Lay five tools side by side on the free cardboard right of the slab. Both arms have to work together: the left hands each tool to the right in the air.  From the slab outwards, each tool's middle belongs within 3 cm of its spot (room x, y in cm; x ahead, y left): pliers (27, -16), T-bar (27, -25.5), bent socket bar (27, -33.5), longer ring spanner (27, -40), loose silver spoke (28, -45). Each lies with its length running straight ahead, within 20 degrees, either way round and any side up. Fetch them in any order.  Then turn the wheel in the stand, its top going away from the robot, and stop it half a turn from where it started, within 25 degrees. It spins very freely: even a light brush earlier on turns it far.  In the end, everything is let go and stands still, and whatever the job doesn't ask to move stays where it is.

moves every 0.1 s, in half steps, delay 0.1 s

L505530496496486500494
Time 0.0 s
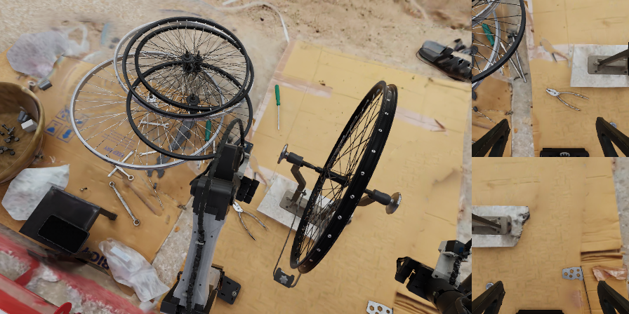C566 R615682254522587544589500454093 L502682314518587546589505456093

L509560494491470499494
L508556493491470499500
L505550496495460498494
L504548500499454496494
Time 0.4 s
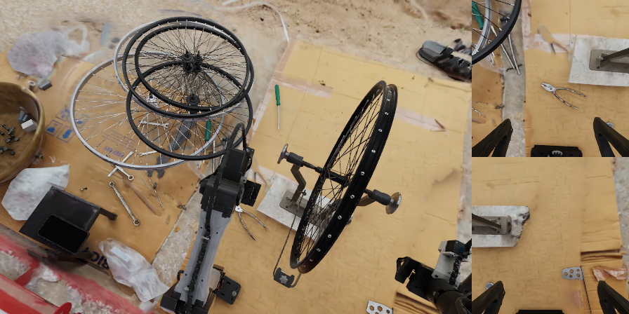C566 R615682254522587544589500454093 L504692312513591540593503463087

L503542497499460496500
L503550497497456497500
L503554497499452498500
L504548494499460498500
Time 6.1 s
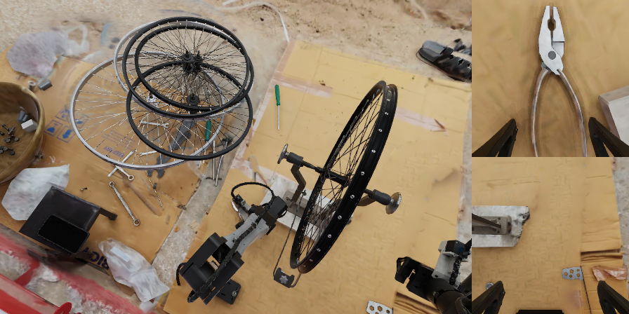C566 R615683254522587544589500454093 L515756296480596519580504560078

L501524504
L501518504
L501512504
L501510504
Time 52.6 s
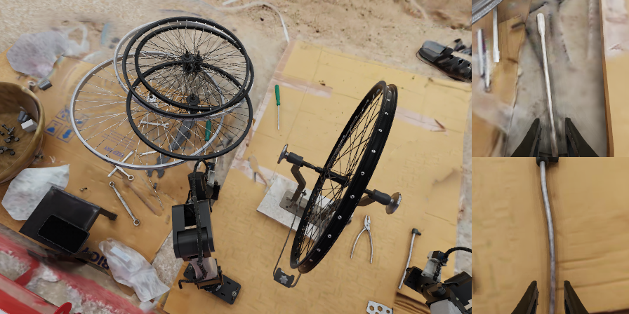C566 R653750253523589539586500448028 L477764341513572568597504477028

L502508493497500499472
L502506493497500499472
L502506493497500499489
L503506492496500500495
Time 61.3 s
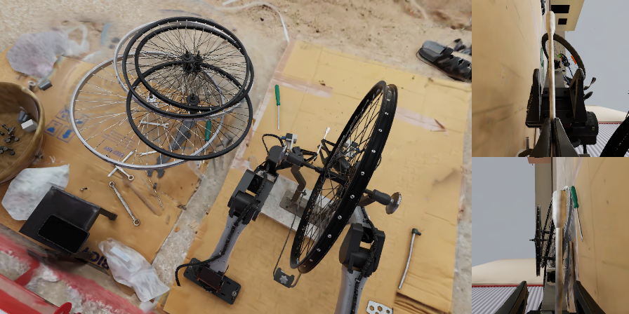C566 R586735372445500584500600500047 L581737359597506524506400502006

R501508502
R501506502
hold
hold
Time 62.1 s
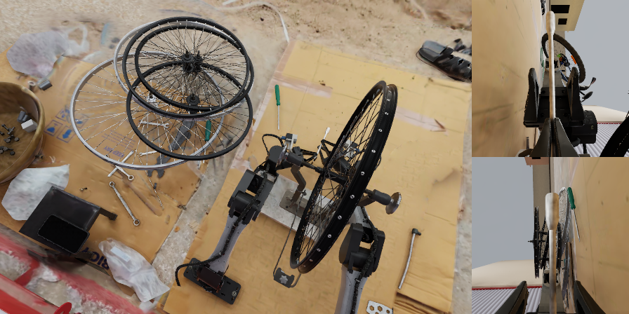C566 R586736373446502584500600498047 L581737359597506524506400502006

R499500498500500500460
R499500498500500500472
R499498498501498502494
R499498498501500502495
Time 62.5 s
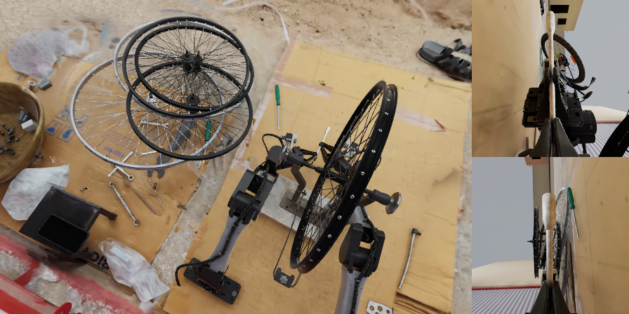C566 R586737373446502584501600498006 L581736359597506524506400501006

R499498498501500502495
L500502500498500501526
L500502500498500501526
L500502500498500501519
hold
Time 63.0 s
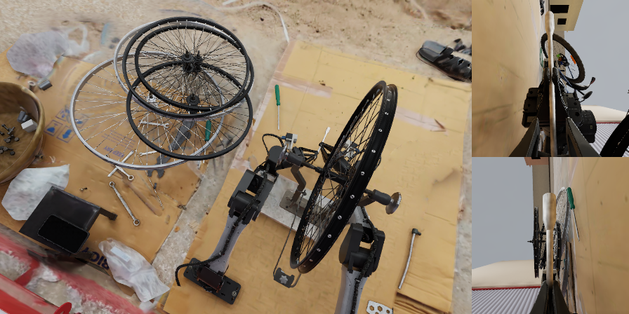C566 R586737373446502584500600498006 L581736359597506524506400501030

hold
R500496500
R527492487500500496495 L474496506501498502500
R552490475498502490495 L446490511501496504500
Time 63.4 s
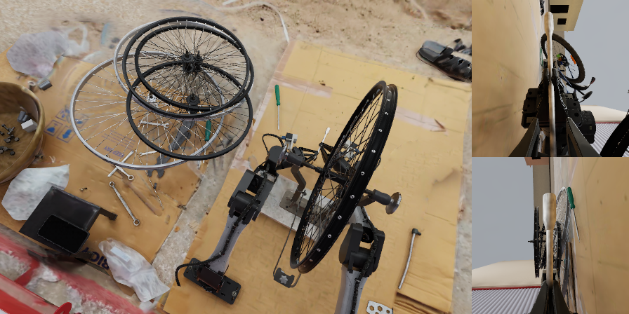C566 R586737372446501584500600498006 L581736359597506524506400501030

R574486464497502486495 L425484511502494506500
R570466470501502487495 L433478509503496503500
R580432473505504481495 L441450513511494506500
R578406475509502473495 L449436512514492509500
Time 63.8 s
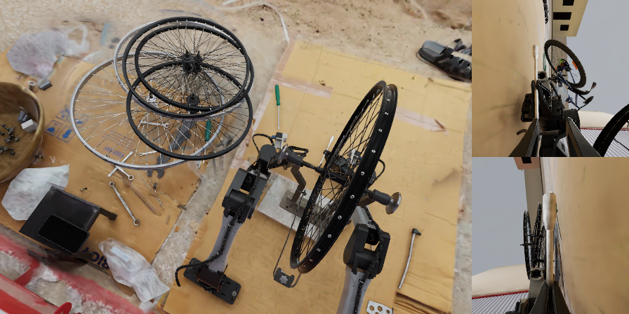C566 R595746368448509585501600490006 L571737362595508529508400502030

R580400473506500467495 L444432511516490513500
R558410479506498472495 L456446509513492512500
R563426469502500471495 L444458511510488515500
R564436460498500468495 L436472506506484521500
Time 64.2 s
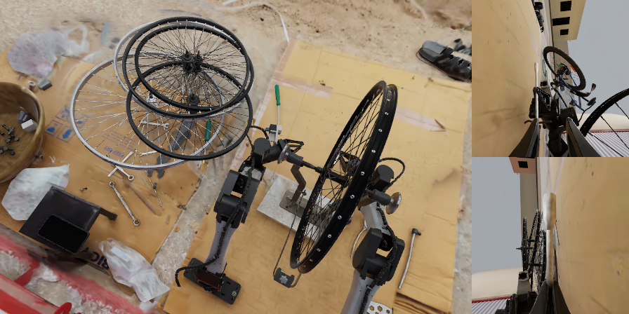C566 R607741364453516587513599489006 L564726365593509535512401493030

R568436454496498467495 L431472504505482524500
R570434438496500463495 L420468499506480526500
R567438426495500461495 L415474491505480530500
R558444423493498462495 L417490481502480532500
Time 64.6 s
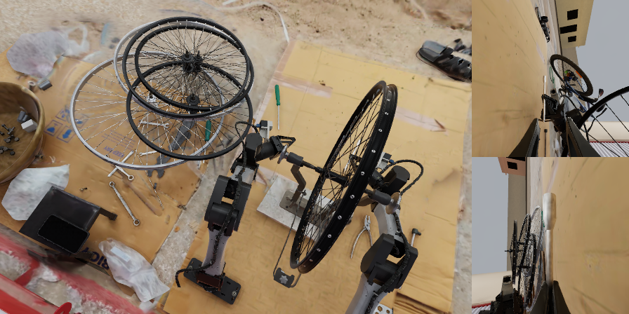C566 R618739357458527587527595484006 L553720366588517544524403490030

R548452421491498461495 L415504471498482533500
R543460418488498459495 L413514466496482534500
R537468414486498460495 L412518462494482535500
R534470411486498460495 L409520461492482533500
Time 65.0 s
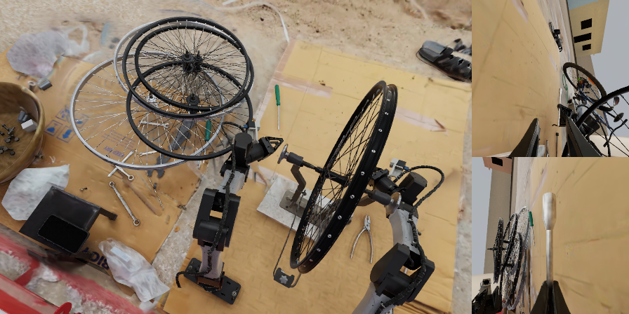C566 R625738347463537585540589478006 L541718363581527552537407492030

R531474410486498460495 L408520459492482533500
R529476409486498460495 L409522454491484532500
R525476411486496460495 L408528453488484530500
R521478412485494461495 L409530450486486529500
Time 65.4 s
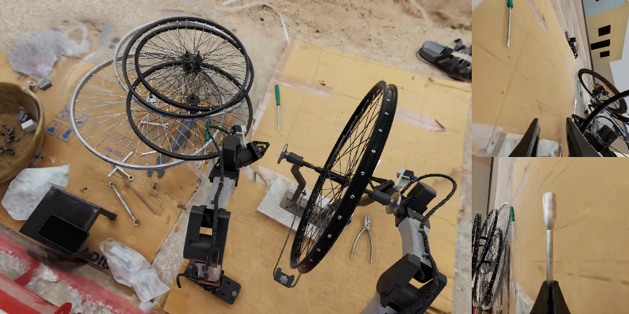C566 R629740333472552580556577470006 L526718358570540560551414498030

R518480411485494461495 L408532448486486529500
R515474434488494470495 L436528457487490522500
R514476432489494472495 L436532457487490520500
R514478428486494471495 L430532454487490520500
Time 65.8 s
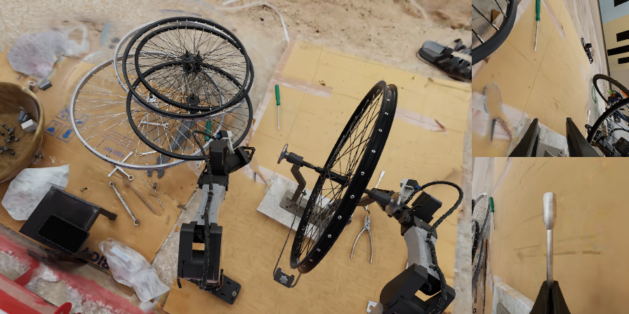C566 R632742324478561576566567465006 L515719354561548563560420504030

R513484413484496470495 L413534448485488523500
R511476431488496475495 L434526457488490518500
R514476432488494475495 L439526455488492518500
R515480429486494471495 L434532453487492520500
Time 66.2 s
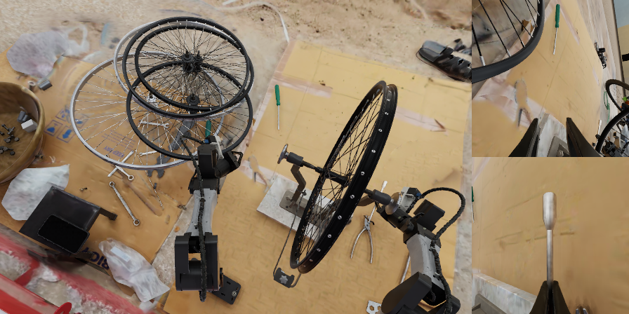C566 R633744314485569571574555461006 L504721350552556565566426510030

R514488415482494471495 L419536448485488521500
R511484429487496477495 L437528456488492518500
R513484430486494475495 L441530454485494517500
R514486428483492474495 L436534452486494519500
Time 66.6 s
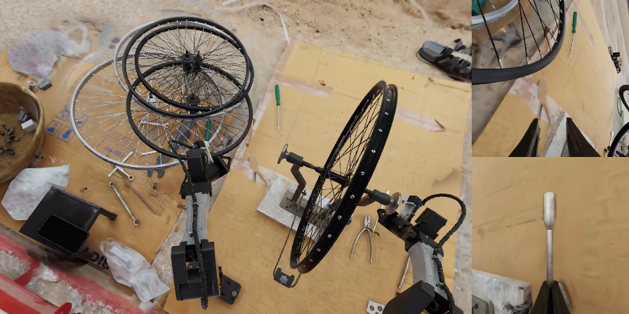C566 R635747305493576565580543459006 L493723346543562566572432517030

R516492414480492471495 L419536448484490519500
R514486432485494478495 L441528454487492516500
R513488430484494476495 L446528455487494516500
R514492428482492475495 L440532453485494517500
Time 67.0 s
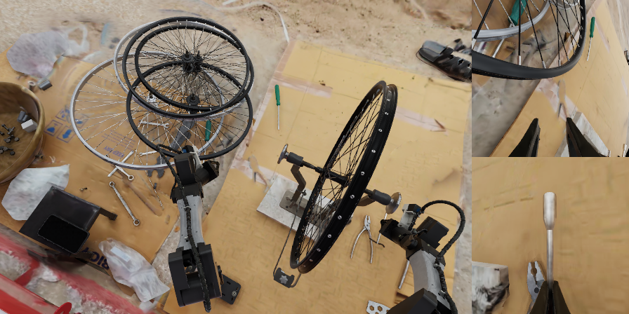C566 R638750294501582557586528458006 L481726342533568565576440524030

R514498415479492474495 L424536448484490519500
R514490432485494478495 L443530454486492514500
R515490436487494477495 L447530452486494514500
R516492438486492475495 L444530451484496515500
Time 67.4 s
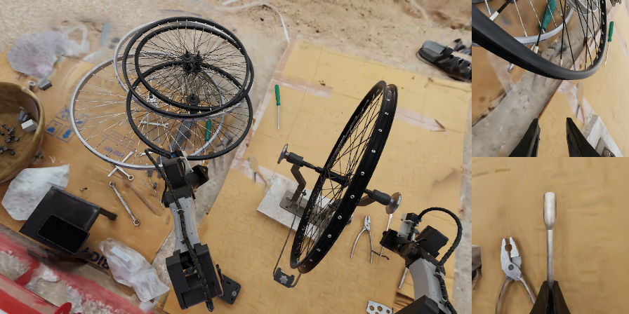C566 R639753285507587549589517457006 L471729339524573564579447531030

R518498431483492474495 L426534448483492517500
R517490446487494479495 L447530454485494512500
R514494464493496483495 L450530455485496512500
R512498480497496488495 L446534455484496513500
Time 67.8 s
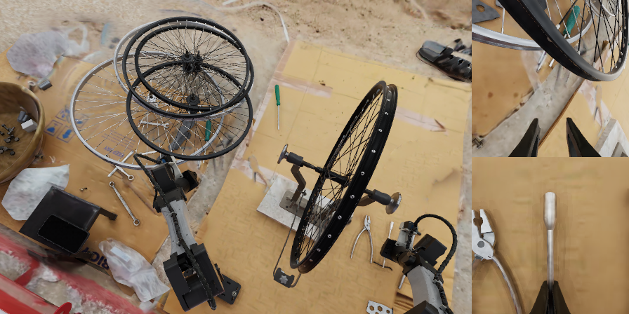C566 R641757276515590542591504459006 L460731334514577562582455537030

R507506484499496492495 L429538451482492514500
R506500487500496494495 L449536458483494511500
R506504489 L450536460482496509500
R504508488 L445536459483496511500
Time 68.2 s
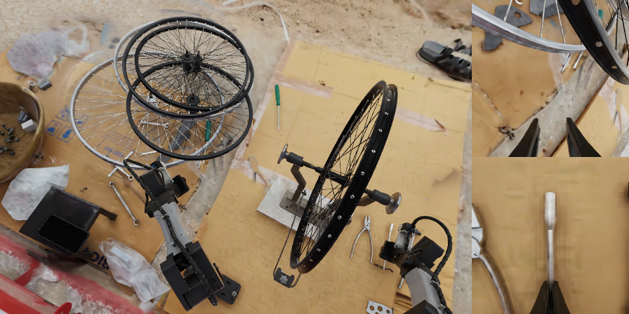C566 R642759275518589542592500460006 L449734330505580559583464542030

R502514488 L428538453481492512500
R499514487 L447530463485494510500
R497512486 L447526465485496510500
R497508486 L443528465485496512500
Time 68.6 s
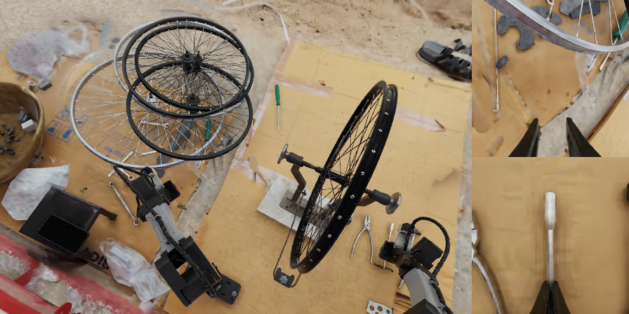C566 R642760275519588543592499461006 L439738325497584555583472548030

R497504486 L425532459484492513500
R497504486 L446528466486494508500
R496506484496500506495 L446524468487496510500
R495506487496500506495 L440522468487496511500
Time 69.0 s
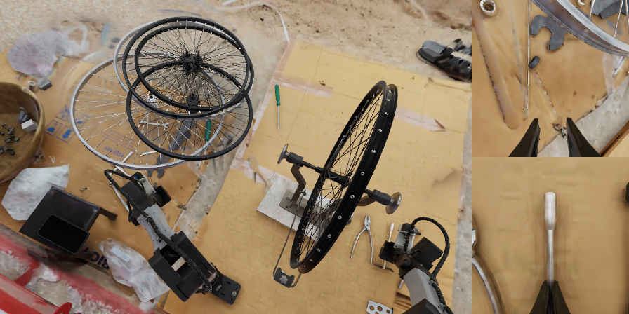C566 R643760275520588543592499461006 L429742320490586549582479553030

R492506490496500506495 L424528461486494514500
R491504495 L443524469489494511500
R493502498 L444524468487496511500
R496500500 L440522468487496511500
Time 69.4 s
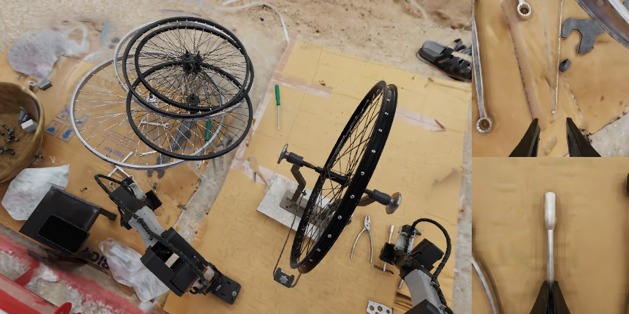C566 R642761274518589542592500460006 L420745316483588545581486557030

L423526462486492514500
L443522469489494511500
R496498501500500500519 L444524468489494511500
R497498503500500500519 L439524466487496511500
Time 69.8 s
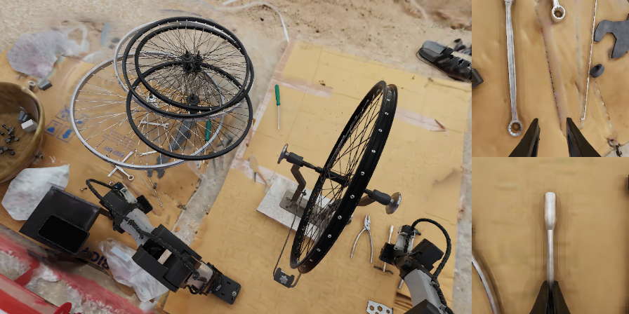C566 R642761274518589541592500460007 L410748311476589540579495561030

R499498503500500500515 L427526462485492512500
L442522467488494509500
R501480502 L468514480491498506500
R499466503 L489508489
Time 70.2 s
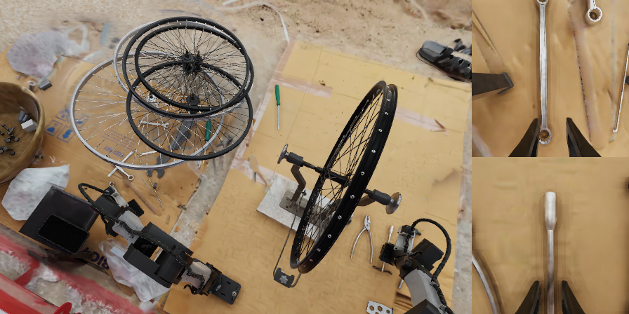C566 R642761273518589541592500460023 L400751307469589534577502564030

R501456502 L498508494
R503446503 L500508494
R507442506507500495500 L502508493
R507446508507500495500 L502508495
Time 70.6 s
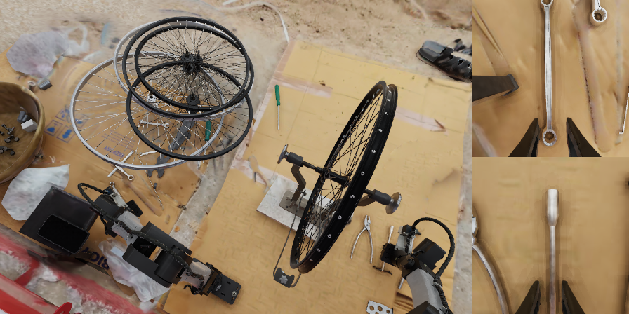C566 R641758273516590540592501460023 L399751307468589534578504563030

R505452507505500496500 L504506494
R505456507505500496500 L504504494
R505454507504500494500 L505504496
R507454508506500493500 L505502496
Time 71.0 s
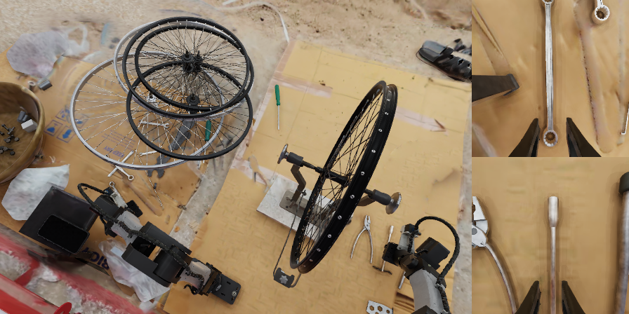C566 R641755273515591539592502460023 L399752306468589533577504563030

R507458508506500493500 L506502498
R509464507506500493500 L504502499
R507468508506500493500
R507470508506500493500
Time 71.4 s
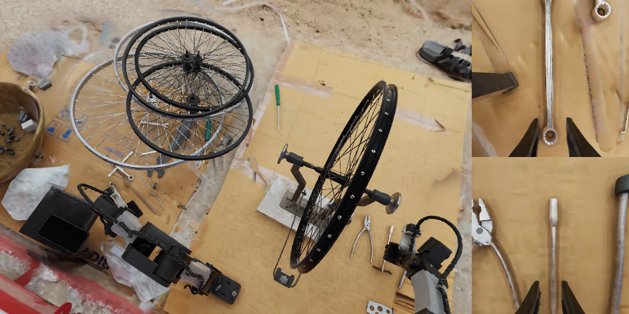C566 R641754273515591539592502460023 L399752306469589533577504563030

R508468510506500493500
R510468509506500493500
R510472509506500493500
R507482506505500496500
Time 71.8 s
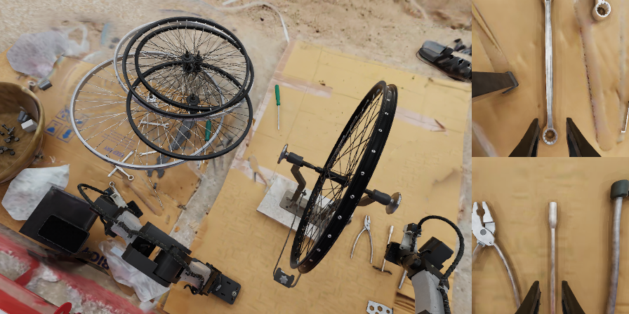C566 R642751273517590541592501461023 L399752306469589533577504563030

R501496502
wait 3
L498516501
L494530502
L494538502
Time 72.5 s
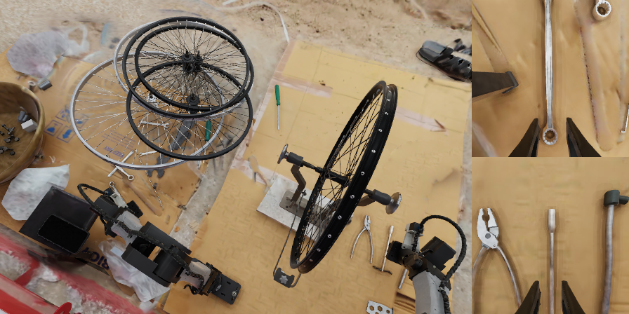C566 R642749274518589542592500461023 L399753306469589532577504563030

L494530502
L496524501
L496522501
L500526500
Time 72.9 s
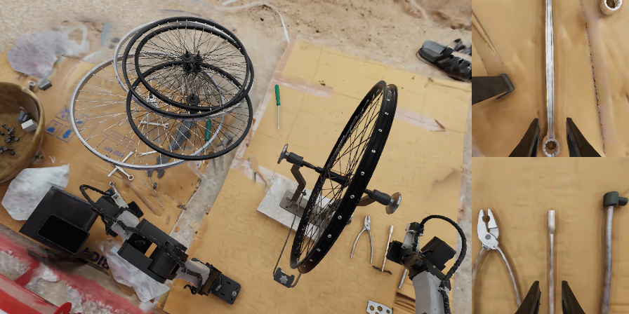C566 R642749274518589542592500461023 L398757307469590532577504563030

R499504498 L501528497
R499504498 L501526497
R499504498 L502526499
R499504498 L501522497
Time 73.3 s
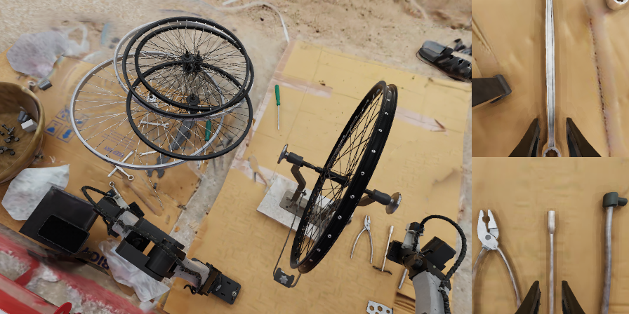C566 R642749274518589542592500461023 L398760307469590532577504563030

R499504498 L501516497
R499504498 L501512497
R499504498 L501508497
R499504498 L503508497
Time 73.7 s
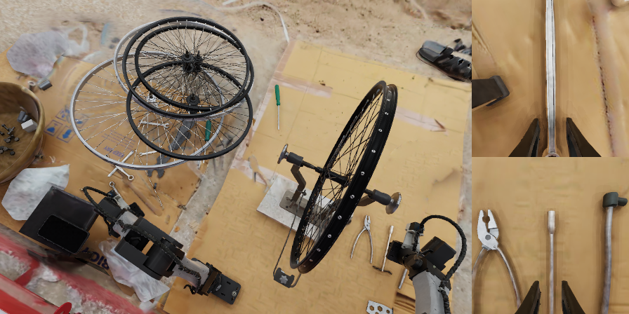C566 R642749274518589542592500461023 L398761307469589532577504563030

R499504498 L505510496
L505510496
L503508497
L501504497
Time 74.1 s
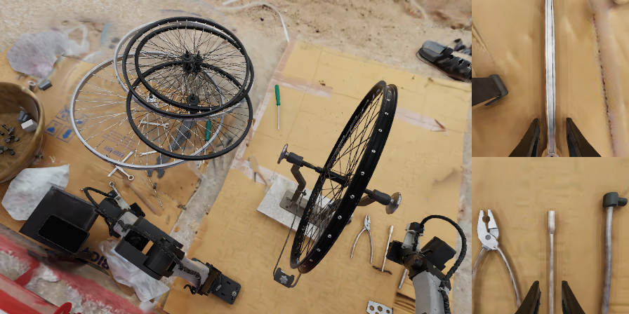C566 R642749274518589542592500461023 L398762307469589532577504563030

L500502500500502500469
L500500500500502500469
L501500502500502500488
L503500501502502499491
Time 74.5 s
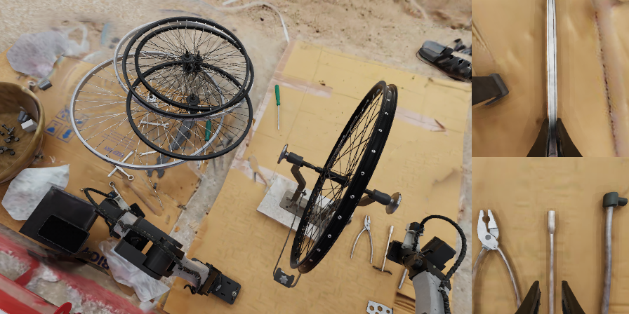C566 R642749274518589542592500461023 L398762306469589532577504563009

L503500501502502499491
L503500501502502499491
hold
hold
hold
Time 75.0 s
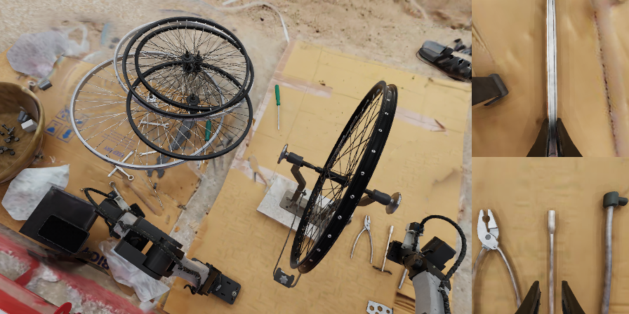C566 R642749274518589542592500461023 L398762306469589533578504563009

hold
L501480502503500503491
L499460503506500509491
L501440504509500512491
L501418504513498516491
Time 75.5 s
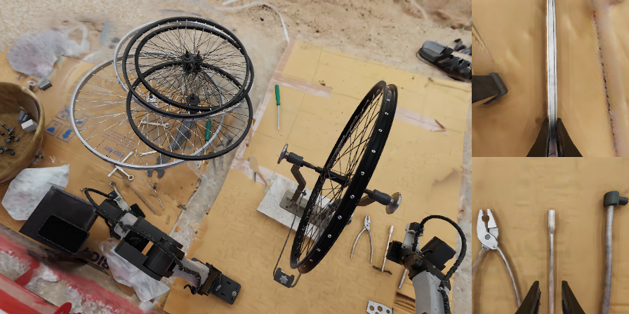C566 R642750274518589542592500461023 L399762306469589533578504563009

L506394510517494517491
L512378515524492516491
L517388515524490512491
L531396513524490506491
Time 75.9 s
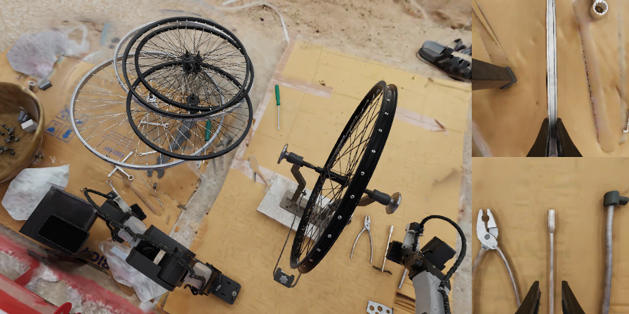C566 R642750274518589542592500461023 L401751305464585537576504564009

L543402515524490501491
L549400515525490499491
L534418515520490501491
L538422519521492498491
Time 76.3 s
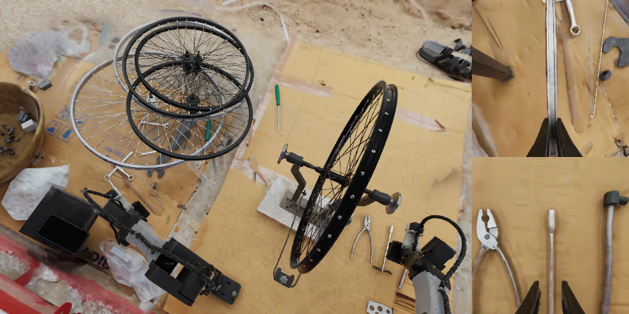C566 R642750274518589542592500461023 L408740305462581544574498568009

L548426524520494496491
L562420525522494496491
L569416533524496495491
L570422537525498492491
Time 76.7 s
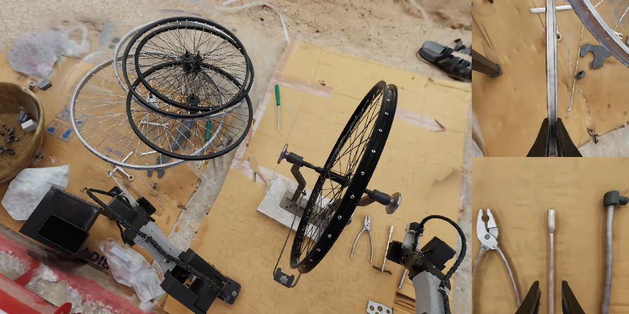C566 R642750274518589542592500461023 L416732308464579549572491568009

L574432540523498489491
L552448529518498491491
L552450529518498491491
L558448533518500491491
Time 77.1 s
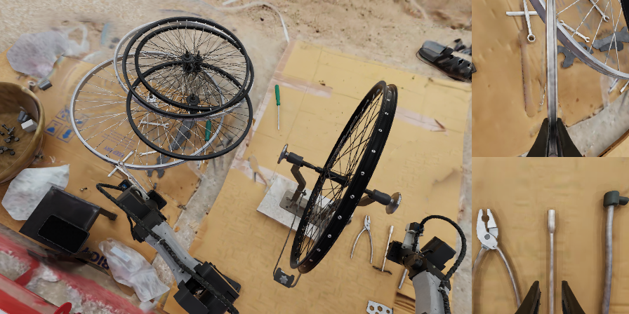C566 R642750274518589542592500461023 L427726313470578555573481566009

L569440539520502490491
L554442532517502493491
R489498526506500509514 L553444531516500492491
R479496549513500516514 L558442533518500491491
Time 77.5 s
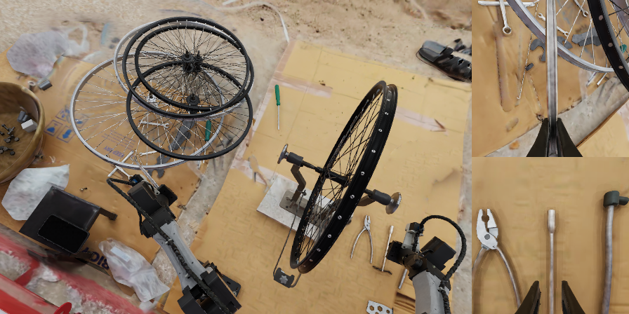C566 R642750274517589542592501461026 L437723318478578559573473563009

R470492572518502523508 L570434541520502490491
R477482567518502519500 L550434534519502494491
R476472576521502520512 L548434535519502493491
R475472579522504523512 L554434539518502491491
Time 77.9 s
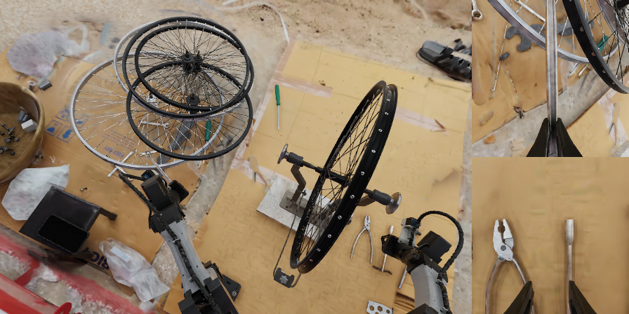C566 R639751280509588547591511461039 L449722321487578561573466559009

R471474589526504526507 L570430546519506488491
R472480571520504522500 L552434540519504493491
R470478572520502524506 L551436536518502491491
R475472579522504523506 L559438539516504487491
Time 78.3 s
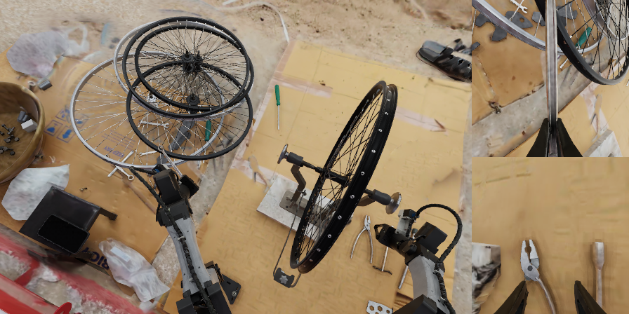C566 R634751290499585553589525461049 L459720326496578563573459555009

R473470595527502526500 L573436544518506484491
R477472578523502521500 L554440539517504489491
R475472579523502521500 L554448539515504488491
R476468581524502523500 L560450543513506484491
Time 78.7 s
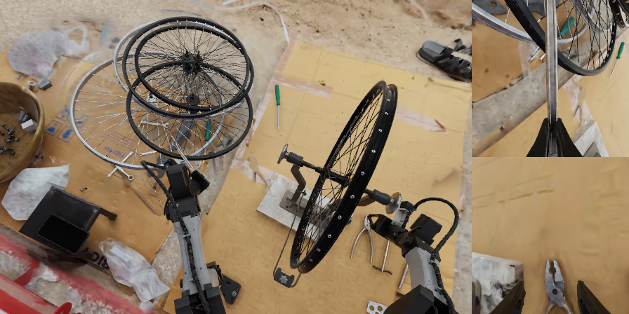C566 R630750299490580560585539463053 L470717329506577564572453551009

R473464595527502526500 L574448550514508481491
R478468580523500521500 L558446544516508487491
R475466579524500523500 L559446546518506484491
R475466583523500525500 L564446552519508484491
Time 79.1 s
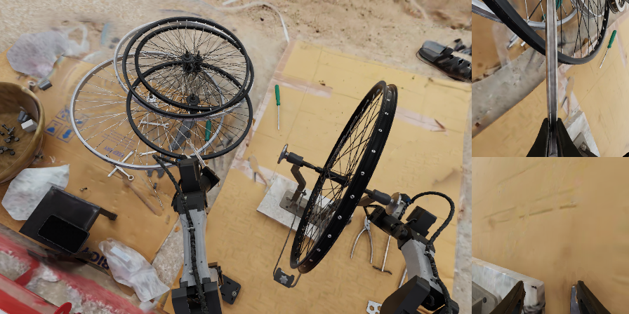C566 R627749309481573566579551466053 L481718332516578561570447548009

R473464595526500526500 L576446560520510479491
R475466579521500522500 L562444553521508483491
R474464575522498523500 L561444556521508483491
R473462579523498525500 L567444560522510480491
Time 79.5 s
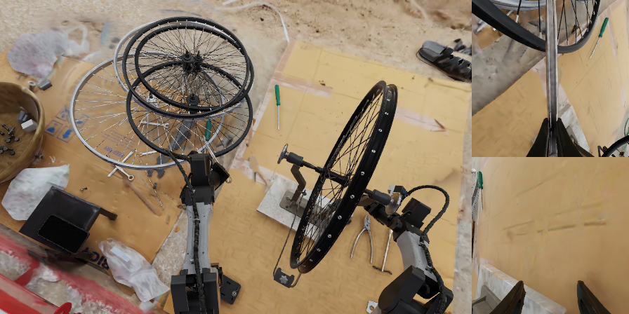C566 R623748318473565571571563470053 L491719335527576559568442545009

R474460592526498526500 L580448567521512477491
R474464577521498522500 L568448557520510481491
R471462574522496523500 L568448557522510479491
R473458578523496525500 L571446560523512476491
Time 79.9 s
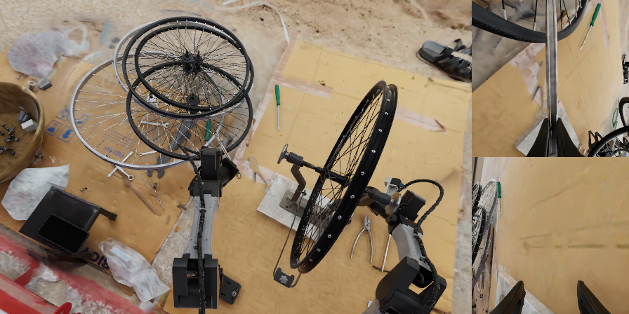C566 R619747328465555576562575475053 L502721340538574556564435542009

R471456589526496528500 L583450568524514473491
R474460570521496522500 L569448559523512478491
R469460568520494524500 L569448559525512475491
R469454573521494526500 L574446563526514473491
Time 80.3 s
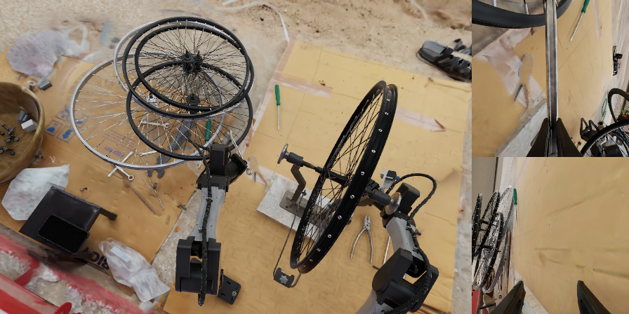C566 R616746337458545579553583480053 L511723345548570553560430538009

R469452583524494529500 L586450571525518471491
R470458566520494522500 L570448558525514475491
R462460560518492523500 L572446557526516473491
R460454561517492528500 L575446559527516470491
